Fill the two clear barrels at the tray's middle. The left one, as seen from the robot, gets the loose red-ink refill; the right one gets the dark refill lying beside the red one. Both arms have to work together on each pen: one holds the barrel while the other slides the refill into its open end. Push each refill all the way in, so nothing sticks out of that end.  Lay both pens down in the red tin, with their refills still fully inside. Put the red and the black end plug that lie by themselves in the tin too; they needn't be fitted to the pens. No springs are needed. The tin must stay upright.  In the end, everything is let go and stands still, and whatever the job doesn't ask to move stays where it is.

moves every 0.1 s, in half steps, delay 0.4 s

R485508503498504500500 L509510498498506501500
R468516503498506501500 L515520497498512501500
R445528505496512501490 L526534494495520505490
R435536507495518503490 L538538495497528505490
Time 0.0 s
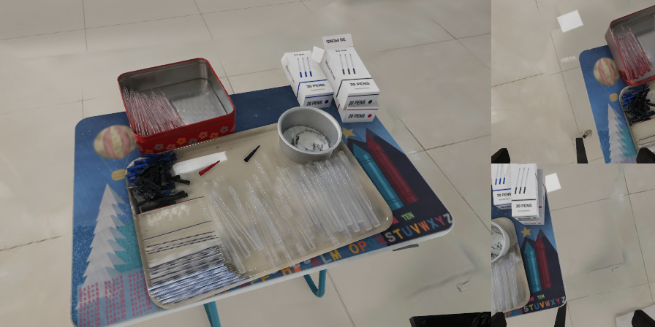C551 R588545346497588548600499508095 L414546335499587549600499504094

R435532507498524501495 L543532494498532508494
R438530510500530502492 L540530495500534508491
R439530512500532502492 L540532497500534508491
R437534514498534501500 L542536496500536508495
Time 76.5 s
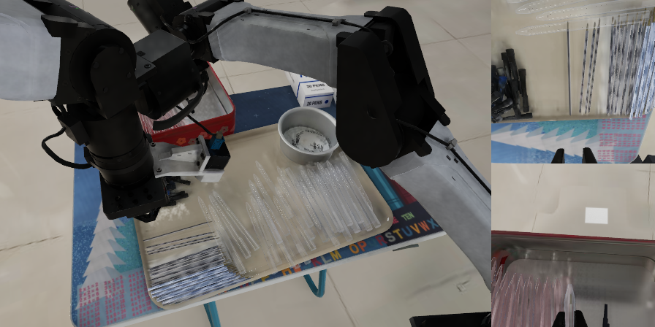C551 R463610388468577555589504545008 L467604311504600500532499405015

R520536509500506490492
R515526506500504492492
R511508505
R507498506
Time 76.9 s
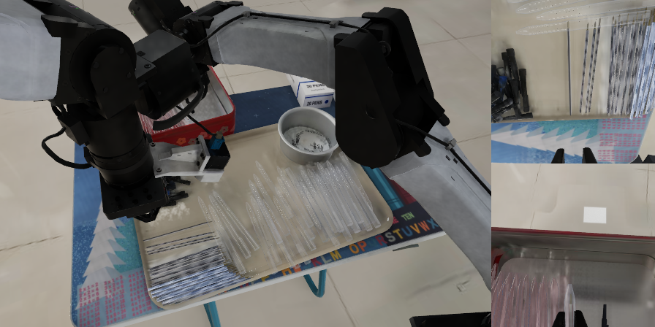C551 R464612388471578556590502544008 L467604311504600500532499405015

R505498503
hold
hold
R500504498 L509514504
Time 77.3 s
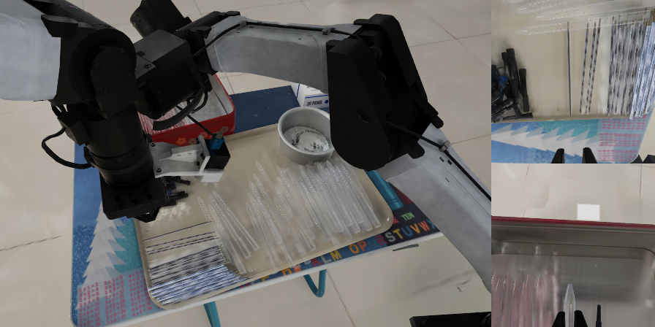C551 R465616389474579556590499543008 L467604311504600500532499405015

R500510498 L519528509500500502500
R500514498 L532552514499498506500
R500518500 L543574518496498507500
R498514500 L544574521496498507500
R496510501501500502514 L540568522
R498510501500500502509 L536562523502496500500
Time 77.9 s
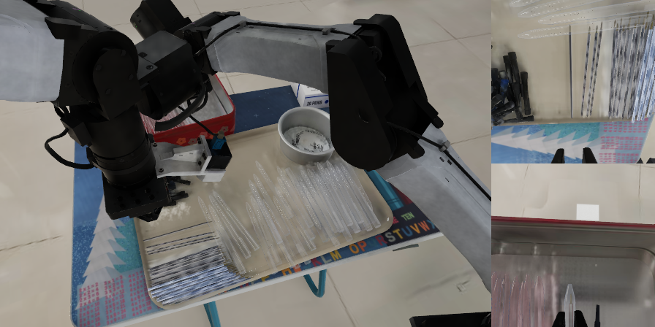C551 R465617389475579556590499543008 L469606312503600500532499405015

R498506501500500502506 L529550517
R498504501 L518542510
R498496501 L511528505
R498488501 L506522501
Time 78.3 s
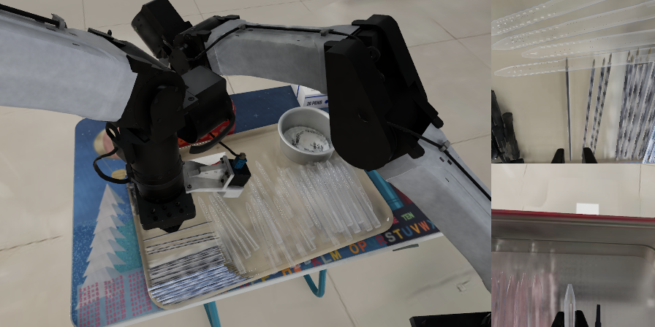C551 R465618389475579556590499543019 L474617314500600498532498405015

R498462500 L504518499
R499436498 L503516497
R509414488500498500500 L501516496
R522406478498496500500 L499514494
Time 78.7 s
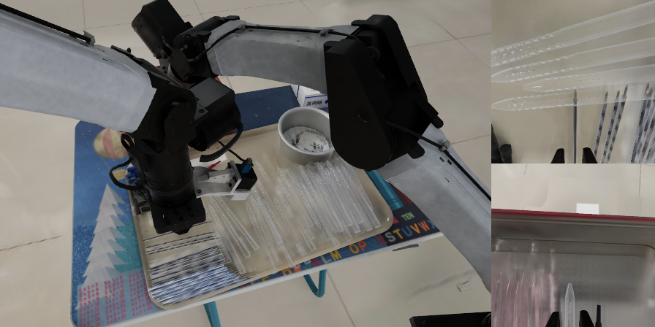C551 R465618389475579556590499543016 L476621316501600499533499406015

R532414471497494497500 L499514494
R547402468496488499500 L499512494
R559394467497484503500 L500506498
R570402467495480503500 L499506498
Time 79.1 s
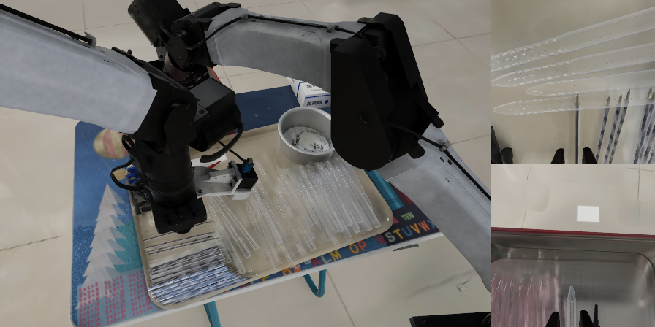C551 R466613388475579555590498543016 L476621316501600499534499406015

R566410473497478505507 L499506498
R553420478498478508507 L499506498
R541434475498478508500 L498506500
R530442476498478508500 L498506500
